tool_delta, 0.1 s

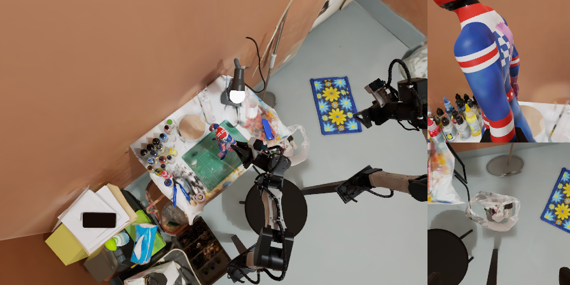R 571 870 346, -26 88 39, 85 1 53, 94. L 80 921 223, -85 -2 52, 51 18 84, 16. Camera 1185, 0 97 24, 100 0 0

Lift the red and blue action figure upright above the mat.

R500500500 L480509500497498507484
